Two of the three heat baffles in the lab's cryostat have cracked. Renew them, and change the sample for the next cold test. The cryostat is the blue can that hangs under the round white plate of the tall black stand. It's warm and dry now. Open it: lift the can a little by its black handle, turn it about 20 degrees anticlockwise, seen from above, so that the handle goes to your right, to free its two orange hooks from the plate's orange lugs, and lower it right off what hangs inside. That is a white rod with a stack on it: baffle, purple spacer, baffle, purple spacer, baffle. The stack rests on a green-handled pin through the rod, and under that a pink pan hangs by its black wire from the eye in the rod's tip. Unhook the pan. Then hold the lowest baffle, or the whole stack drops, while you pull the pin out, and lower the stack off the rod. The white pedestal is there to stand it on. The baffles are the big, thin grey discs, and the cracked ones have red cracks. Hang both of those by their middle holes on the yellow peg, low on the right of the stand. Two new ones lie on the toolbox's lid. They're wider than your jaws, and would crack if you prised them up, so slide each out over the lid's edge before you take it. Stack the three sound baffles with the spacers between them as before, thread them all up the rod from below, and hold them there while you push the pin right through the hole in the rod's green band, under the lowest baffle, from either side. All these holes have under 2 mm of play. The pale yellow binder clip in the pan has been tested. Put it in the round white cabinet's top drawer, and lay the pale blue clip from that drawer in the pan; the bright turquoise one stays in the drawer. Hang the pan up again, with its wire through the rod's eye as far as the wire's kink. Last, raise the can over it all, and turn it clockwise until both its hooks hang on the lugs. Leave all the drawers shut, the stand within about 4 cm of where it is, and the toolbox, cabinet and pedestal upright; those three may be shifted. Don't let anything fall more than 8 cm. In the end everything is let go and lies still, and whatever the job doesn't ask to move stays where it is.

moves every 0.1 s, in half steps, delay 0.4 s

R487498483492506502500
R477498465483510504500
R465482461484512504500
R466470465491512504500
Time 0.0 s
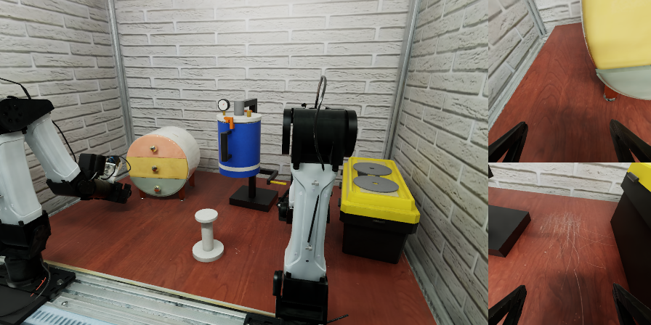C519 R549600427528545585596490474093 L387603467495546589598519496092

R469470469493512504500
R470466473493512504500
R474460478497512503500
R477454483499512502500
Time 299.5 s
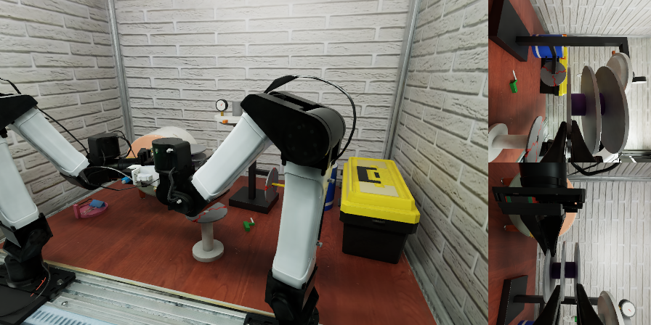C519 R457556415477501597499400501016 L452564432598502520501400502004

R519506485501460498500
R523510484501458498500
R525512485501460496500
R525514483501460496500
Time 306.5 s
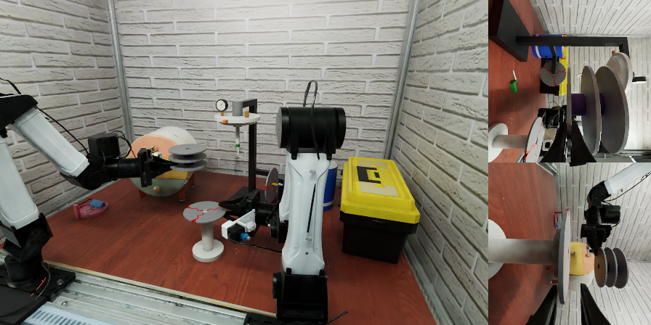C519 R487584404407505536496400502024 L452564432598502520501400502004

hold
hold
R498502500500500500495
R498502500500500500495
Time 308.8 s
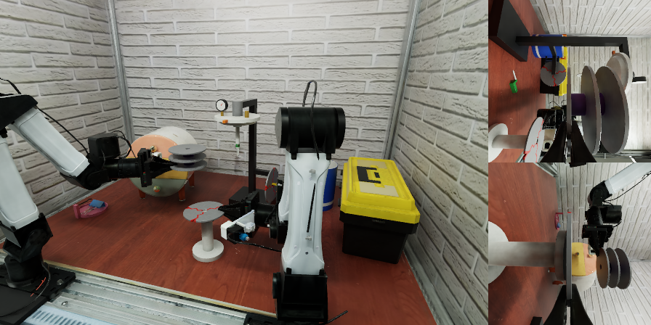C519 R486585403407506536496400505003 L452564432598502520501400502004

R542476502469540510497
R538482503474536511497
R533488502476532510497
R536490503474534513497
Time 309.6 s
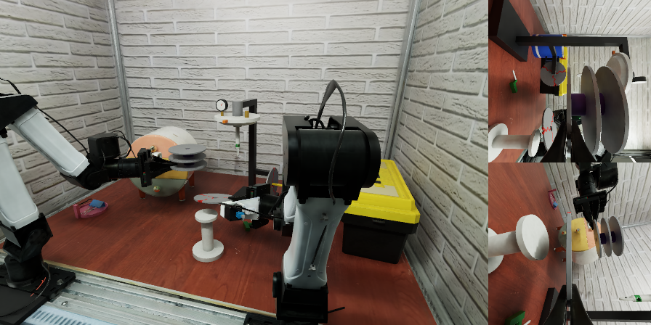C519 R493578404418511557505404526004 L452564432598502520501400502004

R539494500476538519497
R539490498480538520497
R537488499484534517497
R537492499484536519497
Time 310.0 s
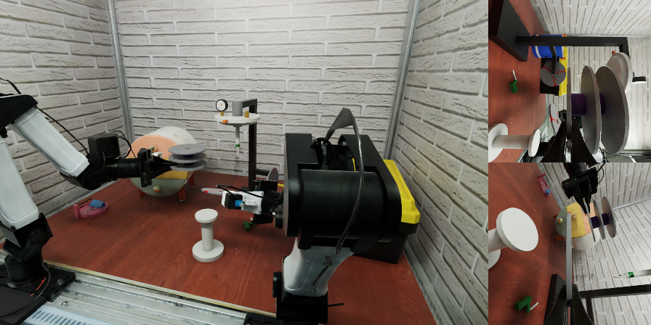C519 R498575404428513568515407534004 L452564432598502520501400502004

R541490498483540521497
R539486498487538522497
R534486497491536521497
R534488497491536523497
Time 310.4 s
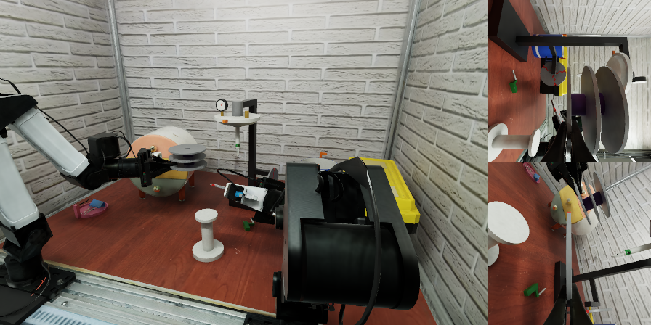C519 R503574404440517578529413540004 L452564432598502520501400502004

R538486494492538525497
R538486496494538524497
R536484495498536523497
R536482495500536525497
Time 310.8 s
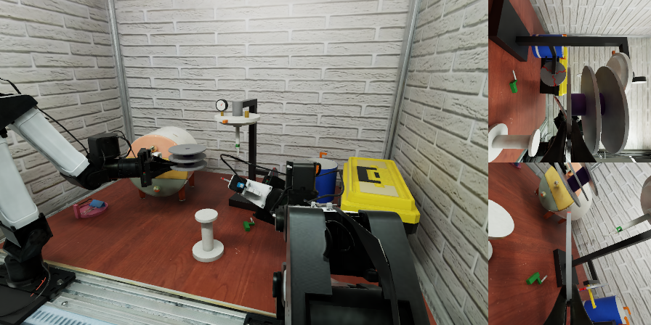C519 R508573403454518587543419540004 L452564432598502520501400502004

R540482496501540527497
R538480496503538526497
R536478497505536526497
R540478496505538528497
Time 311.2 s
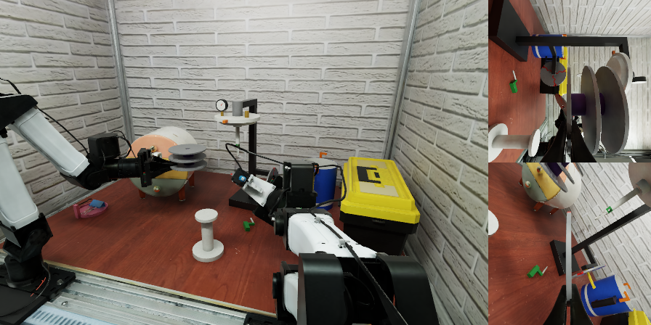C519 R513572402467519592557426536004 L452564432598502520501400502004

R542476495507540529497
R540472496510538531497
R538470496511536528497
R539470498514538530497
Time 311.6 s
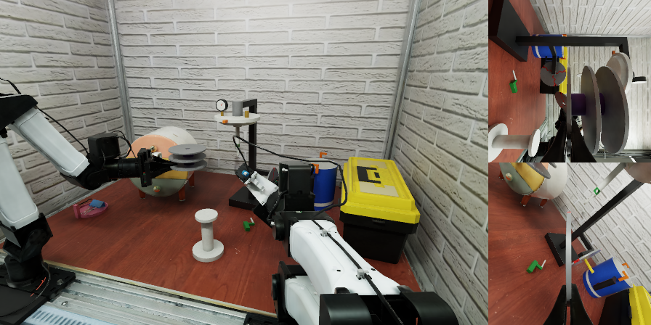C519 R516573401478520595567432530004 L452564432598502520501400502004

R539470498515540533497
R537468499517538533497
R537468501517536533497
R536472503517538535497
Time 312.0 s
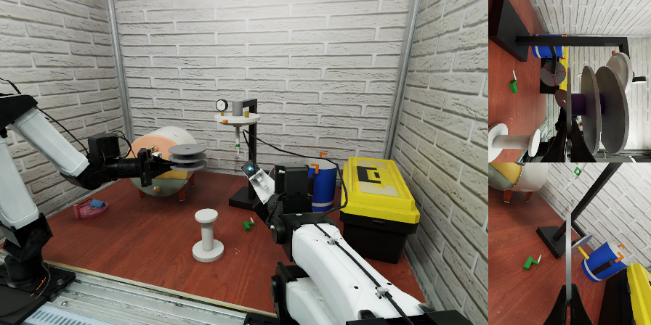C519 R520573400493521598579442518004 L452564432598502520501400502004

R534474506518540537497
R529474507520536536497
R529466507523536535497
R527464510526538539497
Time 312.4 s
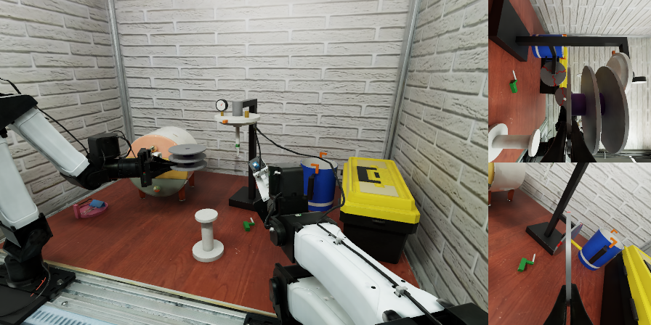C519 R524574400505521598587452506004 L452564432598502520501400502004

R524468512525540541497
R522470515524538539497
R522464513526536539497
R520456515533538541497
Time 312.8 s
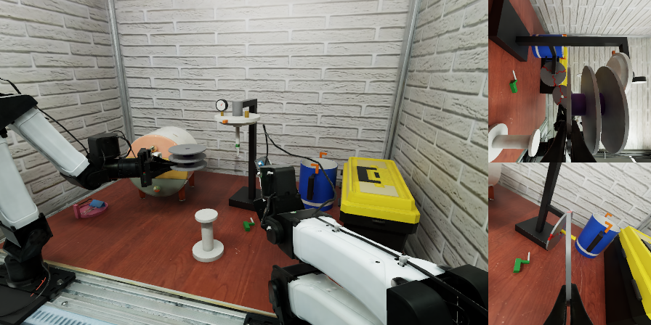C519 R526576400517525595592462493004 L452564432598502520501400502004

R516452521536540542497
R509452527533534541497
R502448531535526539497
R503444543534520537497
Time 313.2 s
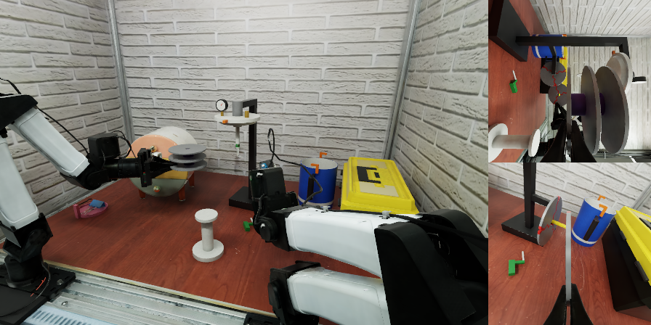C519 R528581401529529591594471479004 L452564432598502520501400502004

R501446553534516535497
R506450564531512531497
R510454572528506530497
R510456570525502527497
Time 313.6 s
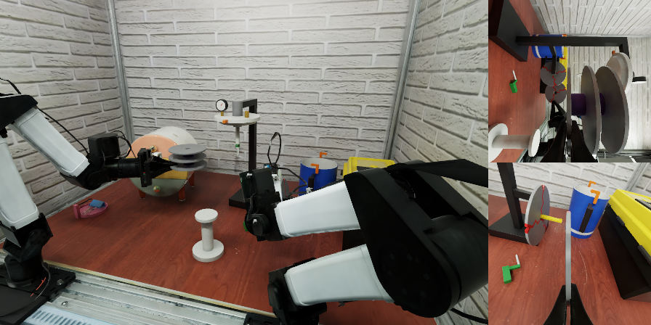C519 R528585403538533587592481467004 L452564432598502520501400502004

R505448567527500526497
R499448560528498522497
R495448547527498518497
R498450540524498514497
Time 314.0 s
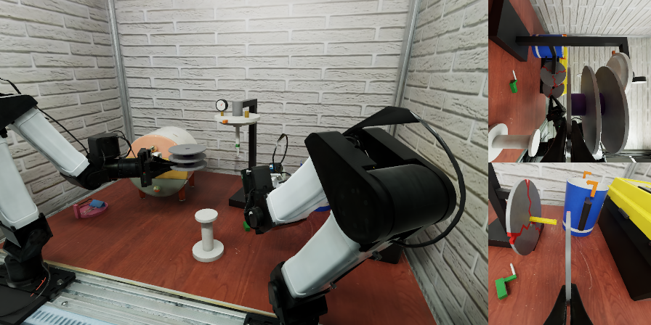C519 R531588409542536583591487460004 L452564432598502520501400502004

R501448537524500512497
R506450538524502512497
R507454537523504511497
R507454535521504509497
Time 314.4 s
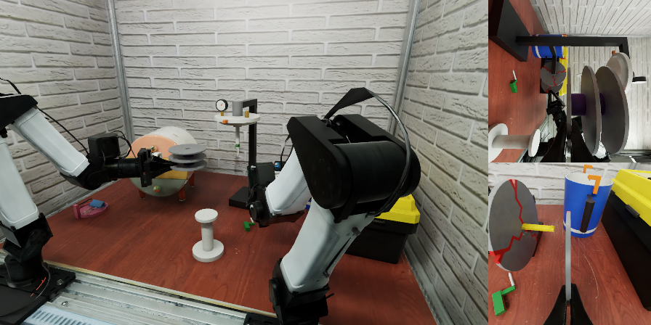C519 R532589414540539583591492459004 L452564432598502520501400502004

R509452535521504509497
R506448533523504509497
R503450528523502509497
R500452525523500509497
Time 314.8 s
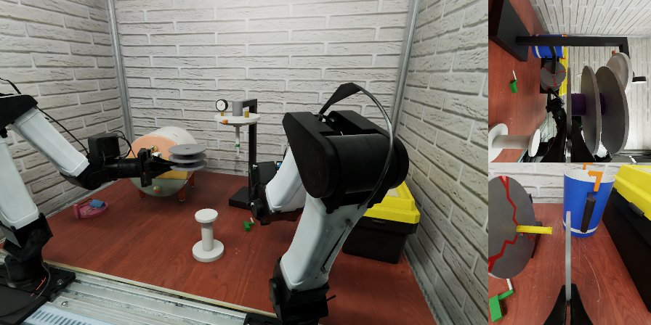C519 R533591416541541582591493458004 L452564432598502520501400502004

R500450525525500508497
R500448523525502508497
R500448523525502508497
R499454521522500507497
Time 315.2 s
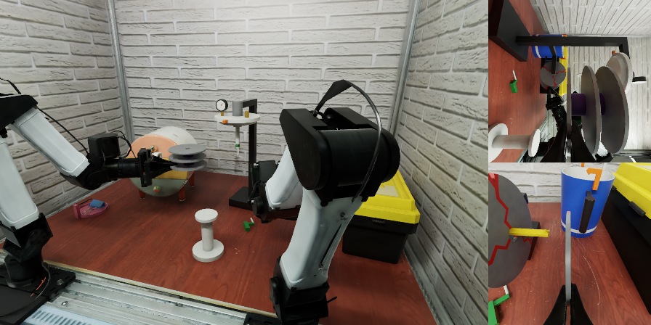C519 R534591418542541581590493457004 L452564432598502520501400502004

R500462515517500504497
R498474509511500503497
R497482505507500502497
R499490502
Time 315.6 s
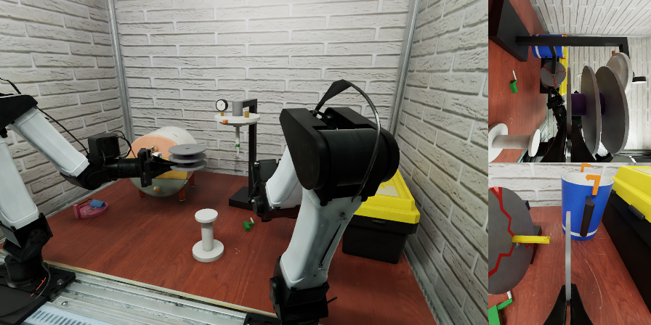C519 R534589419541539583590497457004 L452564432598502520501400502004

hold
R500504498
R500506498
R500504498
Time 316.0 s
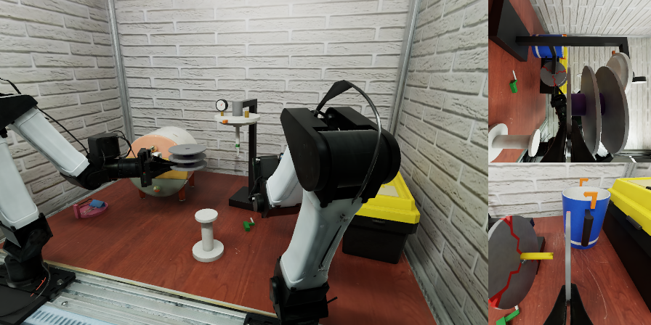C519 R534584421541534585590501456004 L452564432598502520501400502004

R500504498
R501504498
R501504498
R501504498
R500504498
R500504498
R498504499
R494504500498502499497
R490502502
R487498505
R487496507
R489500507
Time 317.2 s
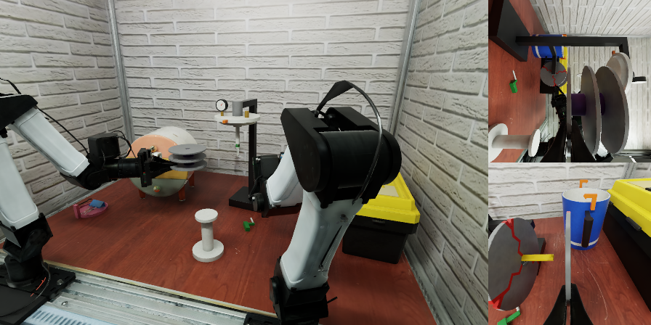C519 R534584421541534585590502456004 L452564432598502520501400502004

R491504504
R497506503
R502506501
R504506501
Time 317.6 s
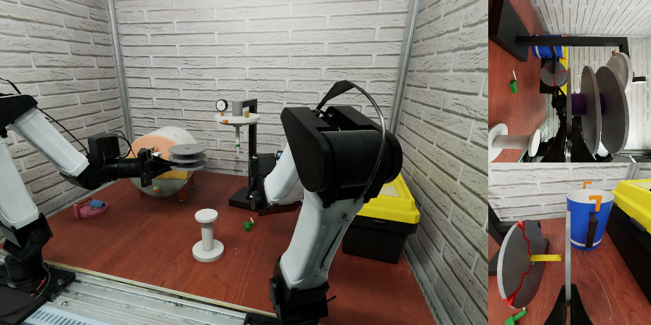C519 R532583422539533586590503457004 L452564432598502520501400502004

R504506501
R504506501
R502504501
hold
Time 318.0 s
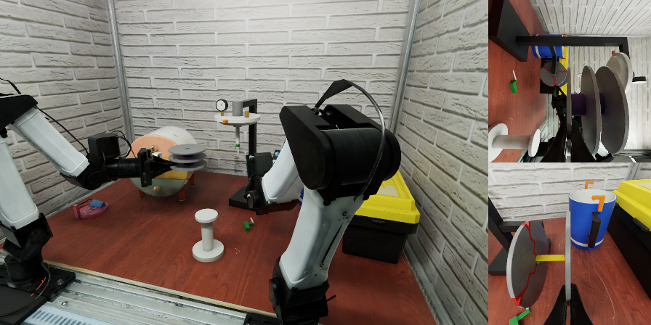C519 R530583422540534585590502457004 L452564432598502520501400502004

hold
hold
hold
R496500501
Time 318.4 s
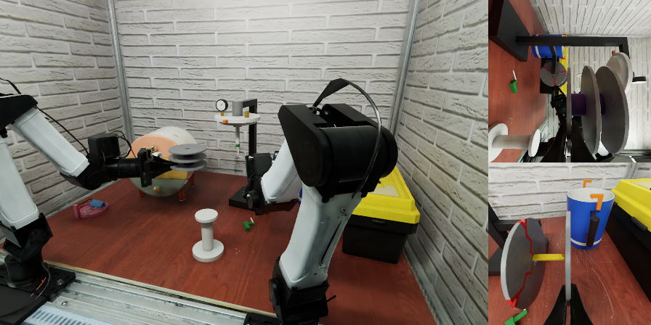C519 R531584423542534584590501456004 L452564432598502520501400502004

R493500504
R489500505
R487500505
R485502506
R485502506
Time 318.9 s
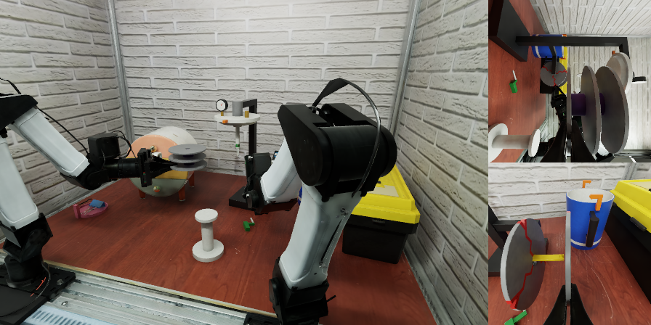C519 R531584423542534584589501455004 L452564432598502520501400502004

R489502505
R497500503
hold
hold
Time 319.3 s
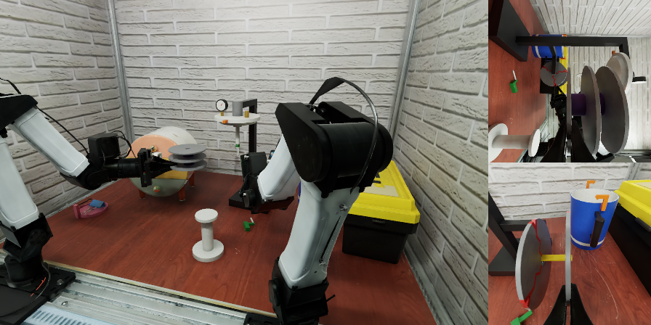C519 R528584424541534584590501456004 L452564432598502520501400502004

hold
hold
R498502500
R495502503500500502497
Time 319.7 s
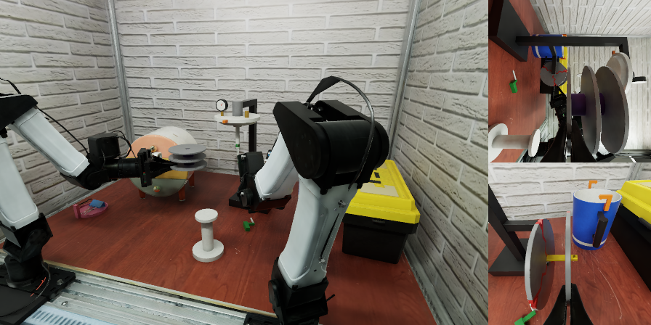C519 R527584424542534584590501455004 L452564432598502520501400502004

R493506504
R490510502
R492506502
R496500501
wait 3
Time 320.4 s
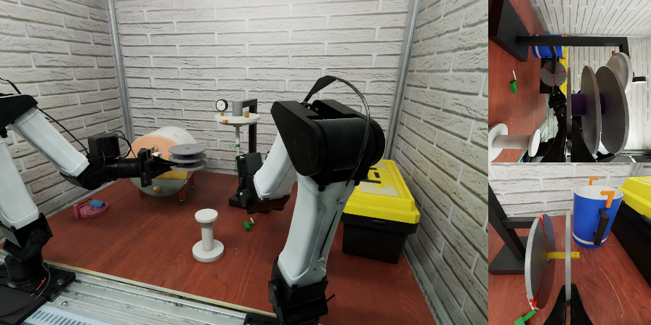C519 R526585425542535584589500455004 L452564432598502520501400502004

hold
hold
hold
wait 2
R498504499
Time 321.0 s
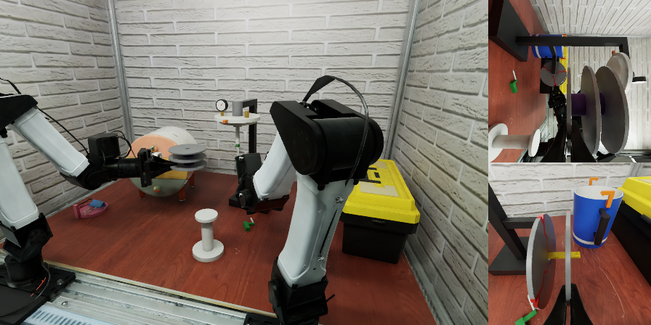C519 R526585425542534584589501455004 L452564432598502520501400502004

R500506498
R500506498
R500506498
R501506498
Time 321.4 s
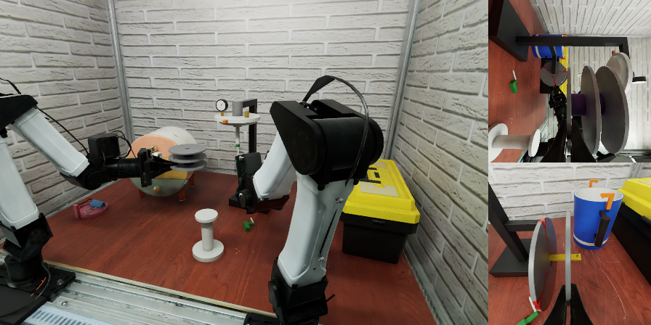C519 R526584425542533584589502455004 L452564432598502520501400502004

R500506498498498499514
R501506498498498499512
R500506498498498499510
R500506498
R500504500
hold
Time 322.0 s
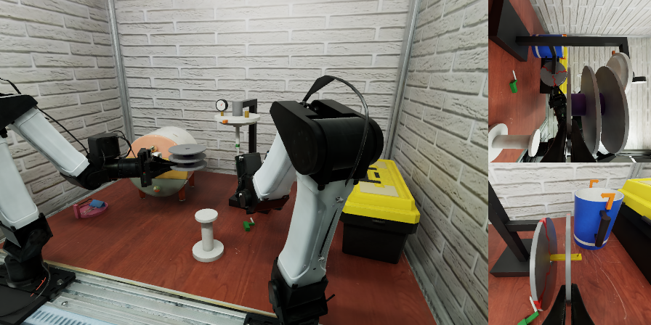C519 R526584425542533585589502455010 L452564432598502520501400502004

R500504484495502497500
R498504469493504496500
R493498458493506496500
R492486454497506497500
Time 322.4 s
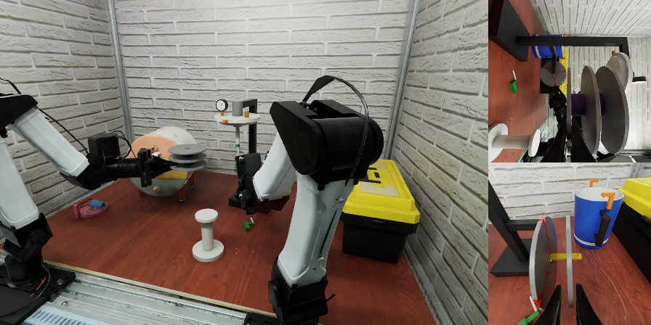C519 R526585425541533585590502456015 L452564432598502520501400502004

R489480457502504500500
R488482460502500501500
R483492473502494501500
R479498489505486503500
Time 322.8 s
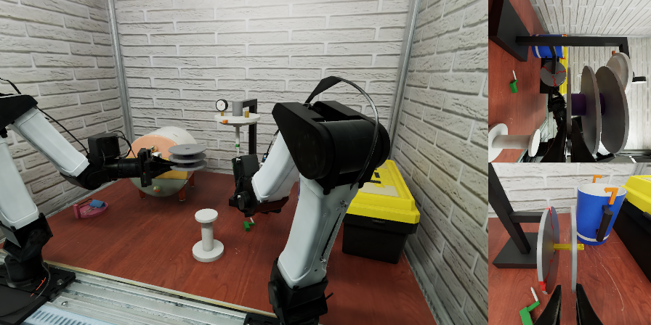C519 R524586423540535584590500457015 L452564432598502520501400502004

R479512497502480501500
R471518501505474503500
R469516506505472503500
R469516510504472501500
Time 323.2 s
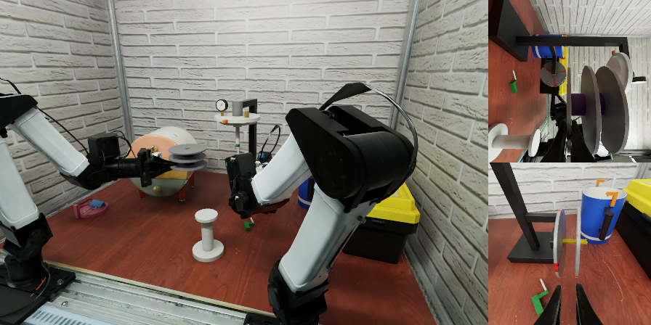C519 R520583417536534587592502461015 L452564432598502520501400502004

R472512511504474501505
R472508513507474502505
R470508514507472502500
R469512514507470502500
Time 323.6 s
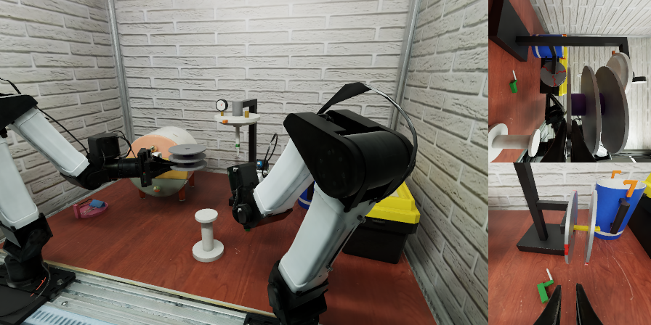C519 R516588416526535590596502472015 L452564432598502520501400502004

R470514514506470500505
R472512513506470500505
R472506513509472502507
R472500513509472504505
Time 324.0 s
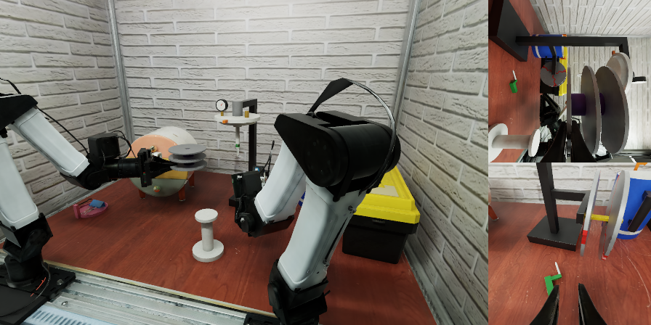C519 R513593417514536592599501484019 L452564432598502520501400502004

R470502514509470504500
R469504514509468502500
R468506512511466501500
R468504510511466501500
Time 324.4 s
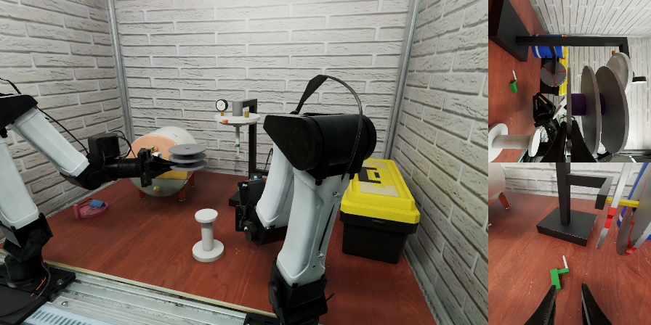C519 R510598418503538592600501496027 L452564432598502520501400502004

R475502508511474501500
R481498507509480502500
R487498505506486500500
R493500506504490501500
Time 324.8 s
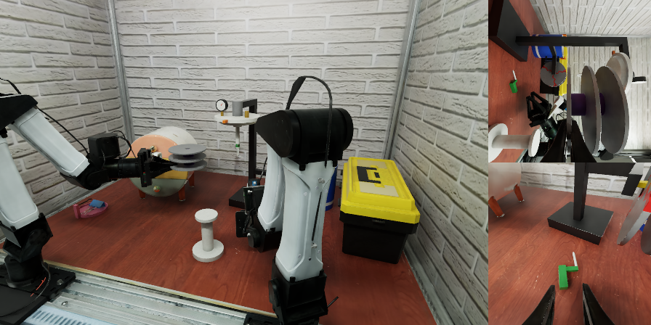C519 R508603419491539592600501510028 L452564432598502520501400502004

R497504505502494500500
R499508502
R499508502500494500500
R499506504
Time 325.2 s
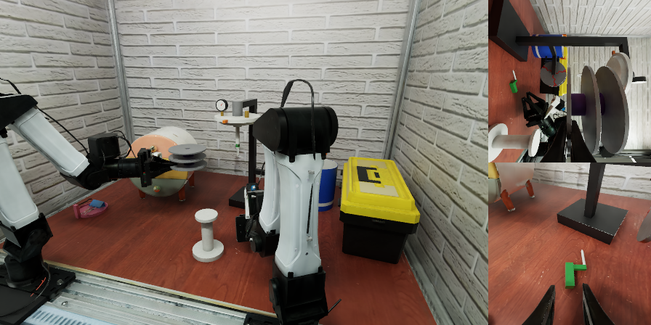C519 R506606419483538591598501518028 L452564432598502520501400502004

hold
R497496505
R497492505
R499492504
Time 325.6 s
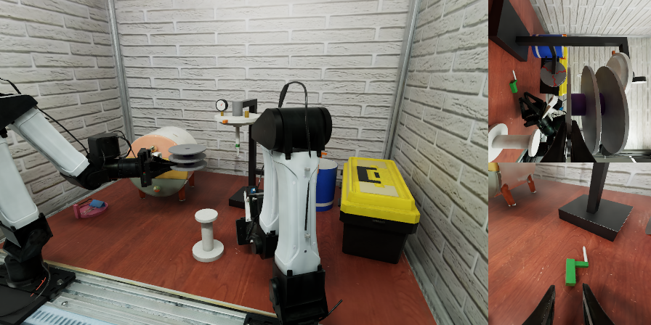C519 R506608419481540590598501520028 L452564432598502520501400502004

R499494504
R499494504
R499494504
R499496502
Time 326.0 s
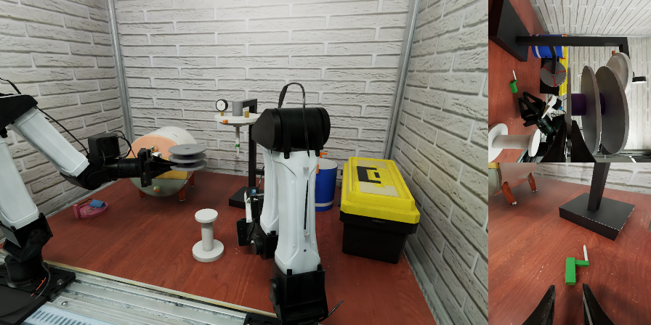C519 R506609419480540589598501521028 L452564432598502520501400502004

R500496502
hold
hold
hold
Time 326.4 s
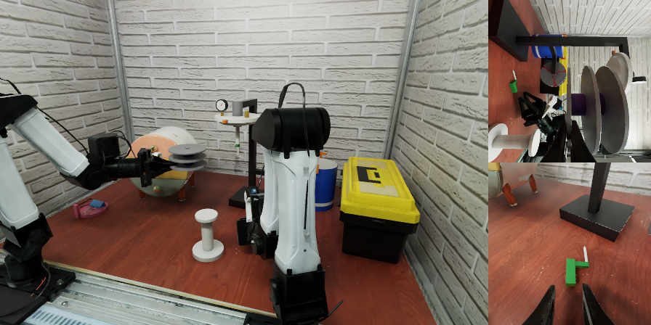C519 R506608419480539590598501522028 L452564432598502520501400502004

hold
R497500513504502501500
R496502526506504500500
R496512532504504501500
R498514533
R499510527
R499510521
R499506519502502500500
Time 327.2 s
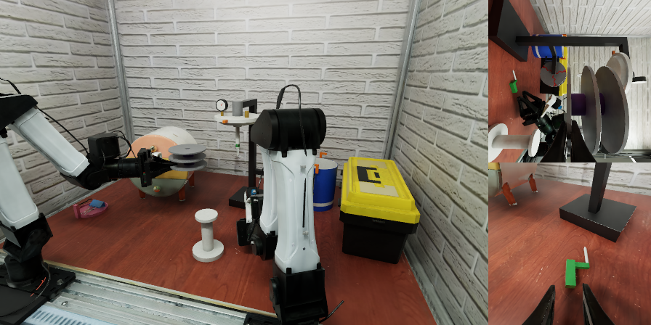C519 R505610421479539590598501522028 L452564432598502520501400502004

R499506519
R498508517
R500516515
R500516515
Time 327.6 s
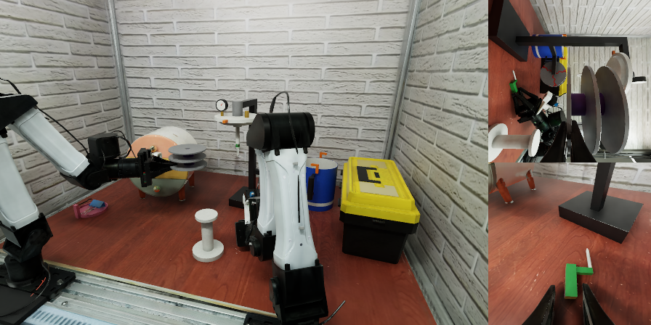C519 R505613424479539590598501522028 L452564432598502520501400502004

R501508512
R501502510
R501502506
R503502503
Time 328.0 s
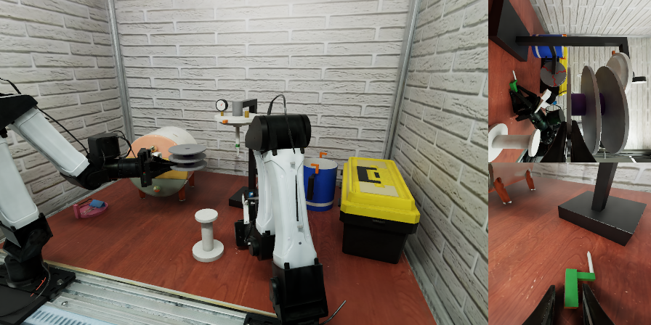C519 R504614426479539590598501522028 L452564432598502520501400502004

R503504503
R503504503
R501502504
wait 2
R504502499
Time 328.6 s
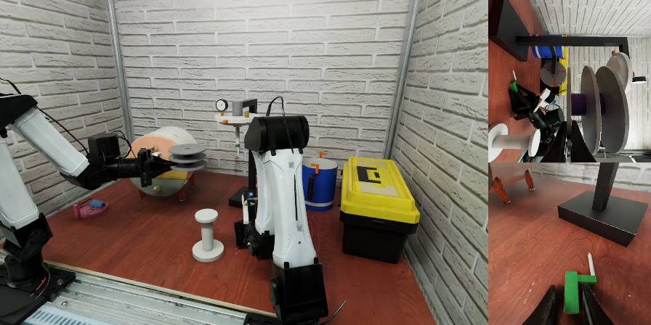C519 R504614427479538590598501522028 L452564432598502520501400502004

hold
hold
R500502500498502500472
R500502498498500500472
